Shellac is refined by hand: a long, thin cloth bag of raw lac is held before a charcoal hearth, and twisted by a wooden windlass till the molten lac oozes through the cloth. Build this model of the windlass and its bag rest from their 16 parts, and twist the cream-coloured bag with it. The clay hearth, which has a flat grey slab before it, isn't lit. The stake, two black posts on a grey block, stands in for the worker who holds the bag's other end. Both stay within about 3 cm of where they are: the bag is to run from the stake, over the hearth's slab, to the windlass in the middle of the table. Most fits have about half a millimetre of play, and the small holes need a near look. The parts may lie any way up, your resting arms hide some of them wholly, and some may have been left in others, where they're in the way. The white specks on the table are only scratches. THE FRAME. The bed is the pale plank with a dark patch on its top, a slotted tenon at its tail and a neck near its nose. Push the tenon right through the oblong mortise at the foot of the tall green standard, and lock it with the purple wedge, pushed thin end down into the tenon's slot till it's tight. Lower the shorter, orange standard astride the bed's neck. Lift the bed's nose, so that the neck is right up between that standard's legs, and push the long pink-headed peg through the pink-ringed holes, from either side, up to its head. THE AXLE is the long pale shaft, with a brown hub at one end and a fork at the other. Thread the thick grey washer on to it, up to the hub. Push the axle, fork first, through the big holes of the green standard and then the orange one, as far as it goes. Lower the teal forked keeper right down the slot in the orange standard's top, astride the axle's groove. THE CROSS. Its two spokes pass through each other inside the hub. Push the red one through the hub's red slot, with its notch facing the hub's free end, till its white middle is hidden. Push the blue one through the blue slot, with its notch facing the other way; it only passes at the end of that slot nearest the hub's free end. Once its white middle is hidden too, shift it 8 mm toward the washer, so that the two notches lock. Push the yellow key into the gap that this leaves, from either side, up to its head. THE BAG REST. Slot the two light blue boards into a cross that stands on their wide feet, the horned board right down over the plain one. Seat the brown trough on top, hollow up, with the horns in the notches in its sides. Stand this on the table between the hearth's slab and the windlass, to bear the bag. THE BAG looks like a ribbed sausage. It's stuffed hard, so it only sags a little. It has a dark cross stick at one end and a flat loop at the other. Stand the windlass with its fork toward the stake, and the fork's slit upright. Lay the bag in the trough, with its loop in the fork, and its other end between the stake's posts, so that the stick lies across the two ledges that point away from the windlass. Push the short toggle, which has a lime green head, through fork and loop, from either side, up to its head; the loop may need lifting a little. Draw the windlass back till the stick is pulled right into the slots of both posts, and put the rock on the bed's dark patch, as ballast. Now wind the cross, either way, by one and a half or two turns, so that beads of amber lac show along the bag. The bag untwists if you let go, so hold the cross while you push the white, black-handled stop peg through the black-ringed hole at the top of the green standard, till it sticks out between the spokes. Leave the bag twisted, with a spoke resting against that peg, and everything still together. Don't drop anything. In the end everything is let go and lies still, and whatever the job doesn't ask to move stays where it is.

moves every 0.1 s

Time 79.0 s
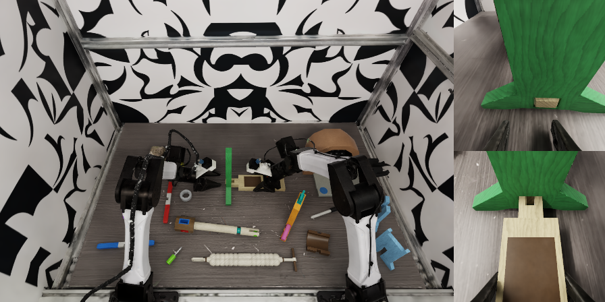C551 R526715384430572501501500600060 L494716385594535506505503400043

L524499480495506497500
L519498486496504497500
L515498491497502497500
L511498492497501497500
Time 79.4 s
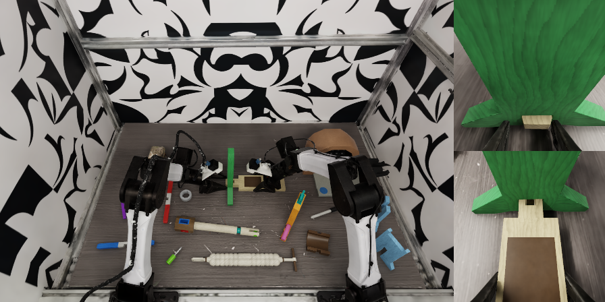C551 R526716383430572500501500600060 L499716383594534503502501400043

L513498492498502497500
L515498492498502498500
L517498491499503498500
R498500501 L518498491499503498500
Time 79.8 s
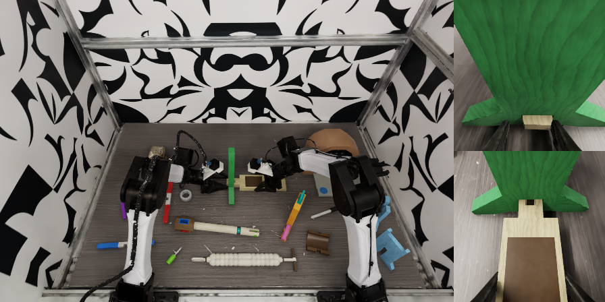C551 R527716384430572501501500600060 L500716383594534504504500400043

R497499500 L520498490499503498500
R496499500 L522498490499504498500
R496499500 L522497490500504498500
R496499499 L521497489500505498500
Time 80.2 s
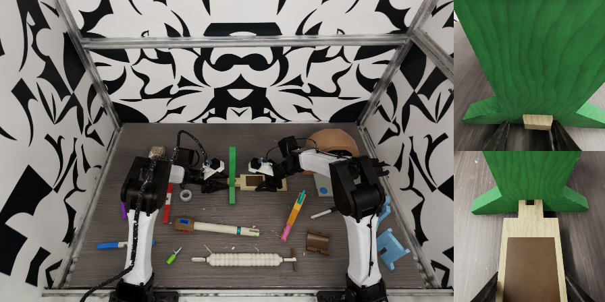C551 R528716384431572501502500600060 L500716384594534505506499400043

R495499499 L520497488501505498500
R494499498 L519498488501506498500
R495499499 L520497488501506498500
R495499499 L519497488501506498500
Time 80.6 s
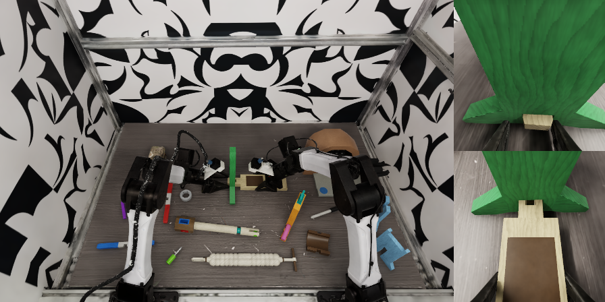C551 R528716384431572501502500600060 L500716384594534505506499400044

R494499499 L519497488501506498500
R495499499 L519497488501506498500
R495499499 L519497487501506498500
R495499499 L519497488501506498500
R495499499 L519498487501506498500
R495499499 L519497488501506498500
R495500499 L519497488501506498500
R495499499 L519498487501506498500
R495499499 L500500500500500500500
R495499499
R495499499
R497500499 L503500498
L503499499
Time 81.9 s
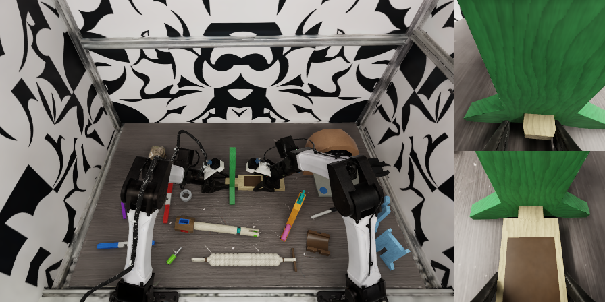C551 R526715384431572502502499600060 L500716384594534505506499400044

R503500499 L503499499
R503500499 L502499499
R503500500 L499498496501504499500
R503499500 L497496493502506498500
R502499501 L496496494501506498500
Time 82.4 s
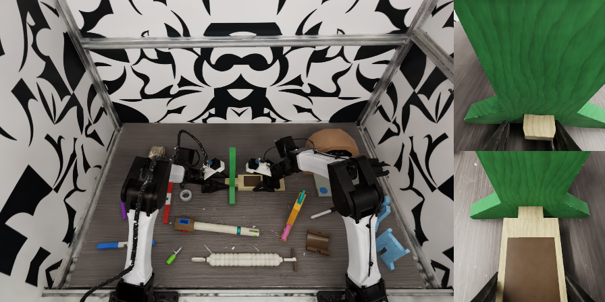C551 R526715384431572502501499600060 L500716384594534504504500400044

R502499501 L496497494500505497500
R502499502 L496498495499503497500
R502499502 L497498496498502497500
R502499503 L498498497498501498500
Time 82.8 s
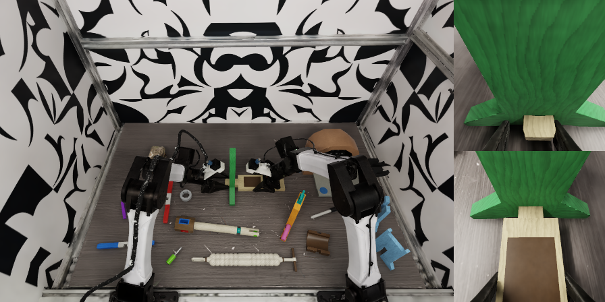C551 R526715383431572501501499600060 L500716383594534502502502400044

R502499503 L499498497498501498500
R502499502 L503498496498502498500
R501500502 L506498497
L507498497
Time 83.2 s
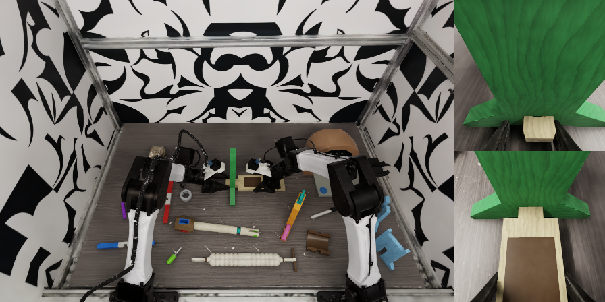C551 R526715383431572500500500600060 L501715383594534501501501400044

L508498497
L509499498
R500500502 L510499498
R500500502 L511500499
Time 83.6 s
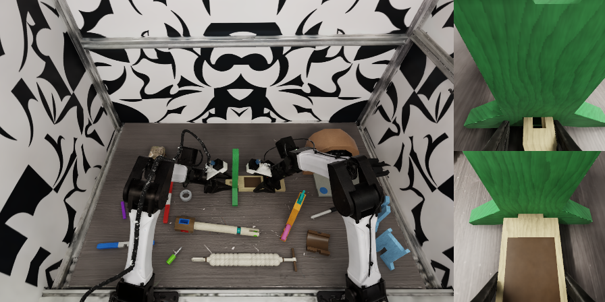C551 R526715383431572500500501600060 L504715383594533501500501400044

R499500502 L508501498
R499500502 L504502499
R499500502 L502502498
R499500502 L502502498
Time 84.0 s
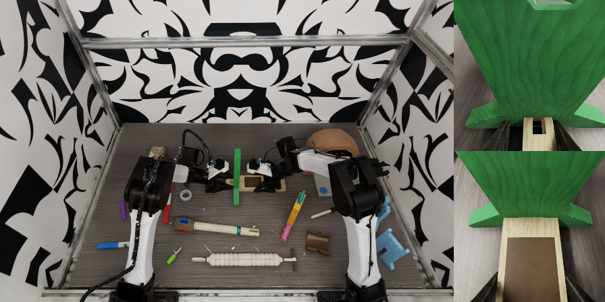C551 R526715383431572500501501600060 L505715383595532501500501400044

R499500502 L502502497
R499500502 L502502497
R500500502 L501502497
L501502497
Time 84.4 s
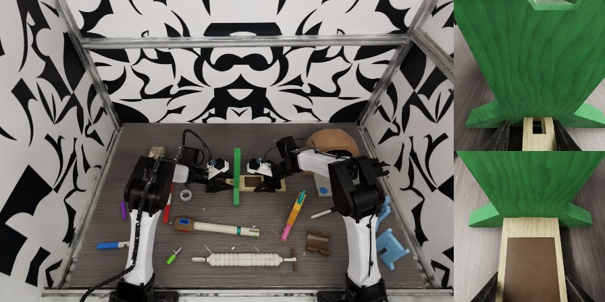C551 R526715383431572500501500600060 L505714383595532501501501400044

L501502497
L501502497
L501502497
L501502497
L501502497
L501502497499501500510
L501502497500501500510
L501501498500501500505
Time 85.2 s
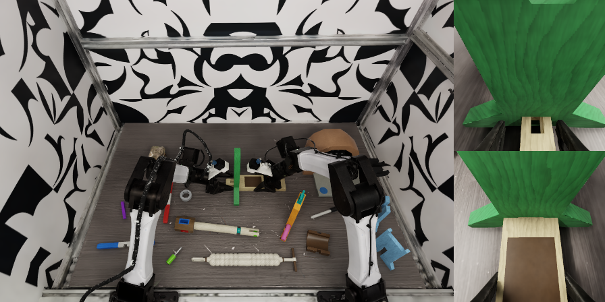C551 R526715384431572501501500600060 L505715383595532501501500400053

L501501498
L501500498
hold
L491497499
L483494500500500500500
L483493501
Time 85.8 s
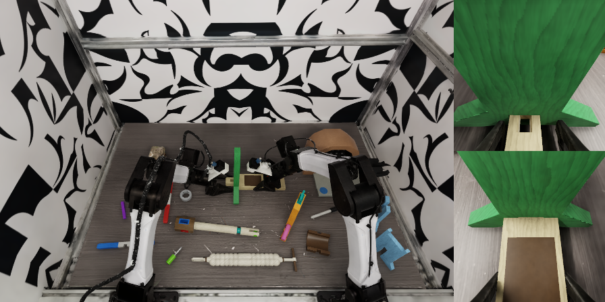C551 R526715385430572502501498600060 L504716381594533498498499400053

R501502497 L478489505
R502503496498499501490 L476485508502497499500
R503503497 L473482510502497499500
R504504498 L474480512503497499500
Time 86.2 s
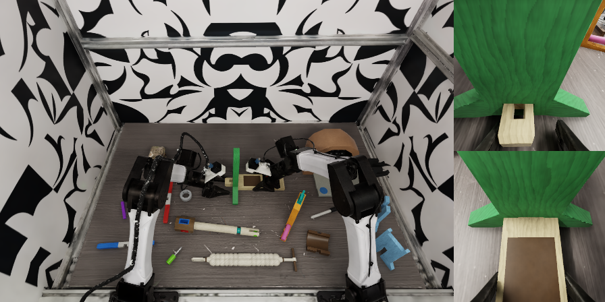C551 R525715384430572502501498600060 L501717379594533497498496400053

R504504498498500502490 L477478512504497499500
R505504498498500502490 L480477512505497498500
R505504499498500502490 L482477512505497498500
R505506499497500504490 L484476513505497498500
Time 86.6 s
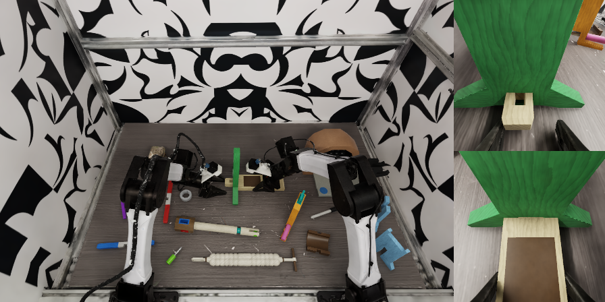C551 R525716384430571502500498600060 L498717379594533497498496400053

R505509499496500507490 L486476514506497499500
R506508499497500506490 L487476514506497499500
R506506500497500505490 L488476515506497499500
R505505500498501502490 L488477515506497499500
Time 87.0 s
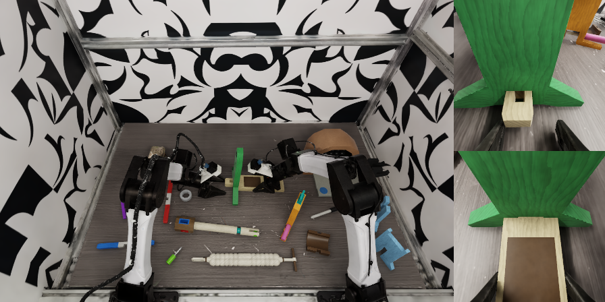C551 R525717384426567500500500600060 L497716379594533496498496400053

R505505500 L488477515505497499500
R505504499 L489479514505497499500
R505504498 L494485509504498499500
R504504498 L499494503
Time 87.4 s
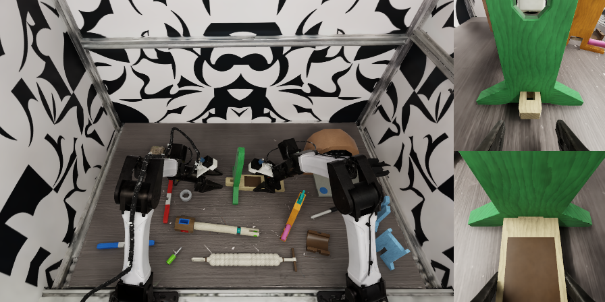C551 R526717384425567501501500600060 L494710382595532500501500400053

R503504498
R502503497 L501503499
R501503497 L501503499
R501503497 L501503499
R501503497 L501503499
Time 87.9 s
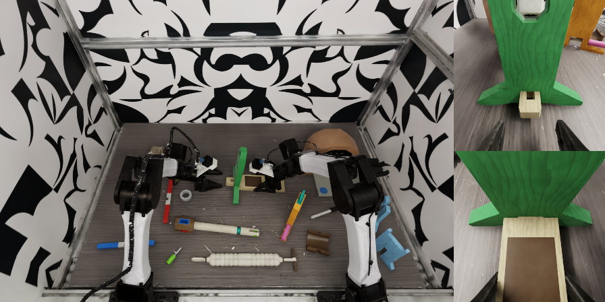C551 R526717384425566501501500600060 L494710382595532501501501400053

R501503497 L500503499
R501503497 L500503499
R501503497 L500503499
R501503497 L500503498
R501503498 L500503498
R501503498 L500503498
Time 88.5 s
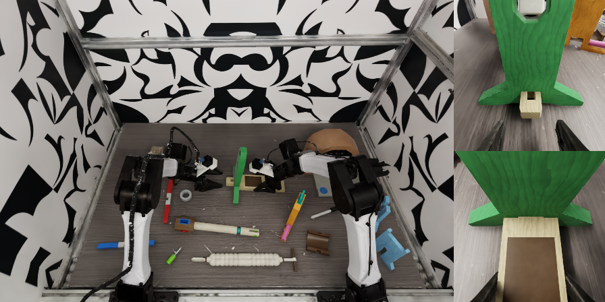C551 R526717384425566501501500600060 L494710383595532501501501400053

R499501498 L500503499
R497500499500499500490 L500503499
R497500499500499500514 L500502499
R497500499500499500512 L500502499
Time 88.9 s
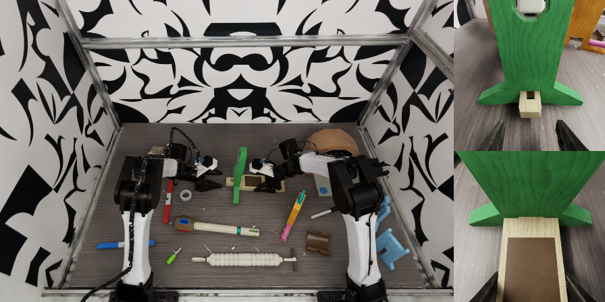C551 R526717384425566501501500600066 L494710382595532501501500400053

R497500499500499500509 L500502500
R498500500
hold
hold
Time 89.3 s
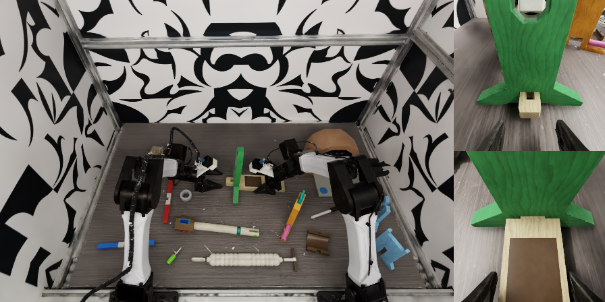C551 R526717384424565500501501600071 L494710382595532501501500400053

R507495503
R515489503501501499500
R524480503
R532470504
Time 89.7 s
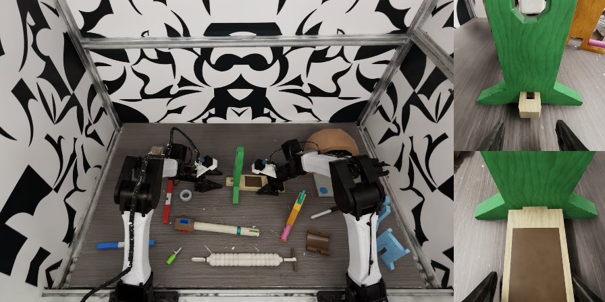C551 R530718383425567498501504600071 L494711382595532501501500400053

R524469504503500501500
R512469505506499501500
R501472505506498502500
R497476504506498502500
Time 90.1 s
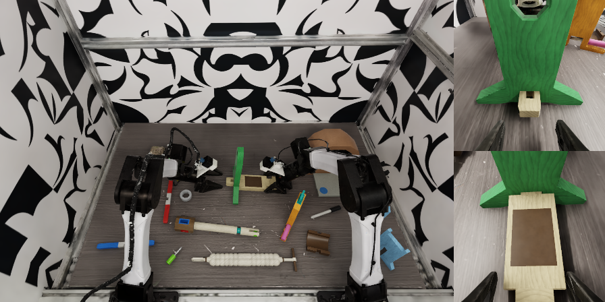C551 R536715383426567498503505600071 L494711382595532501501500400053

R497477505506499502500
R497478506506499502500
R497480506506499501500
R498486505504499501500
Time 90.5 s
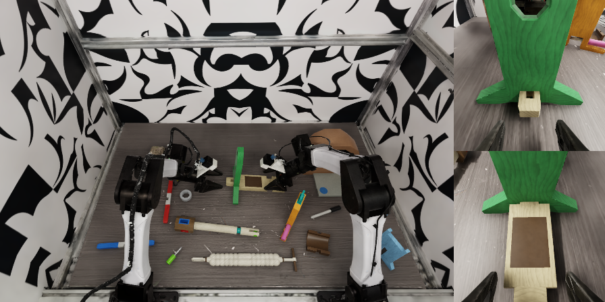C551 R535710385425566501502501600071 L494711382595532501501500400053

R499494502
hold
R500504498
R500503499
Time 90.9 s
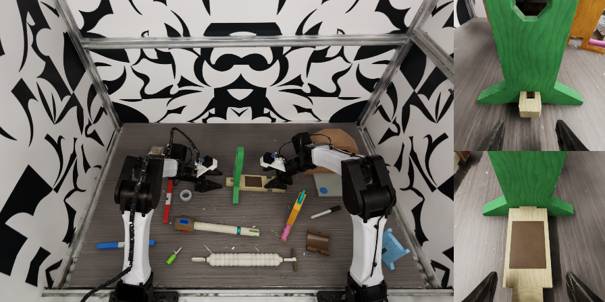C551 R535709385425566501501500600071 L494711382595532501501500400053

R500503499
R500503499
R500503499
R500503499
R500503499
R501503499
R501503499
R501503499 L494499498498497501500
R501503499 L488498497496495503500
R501503499 L478495493491489506500
R501503499 L467491492488484509500
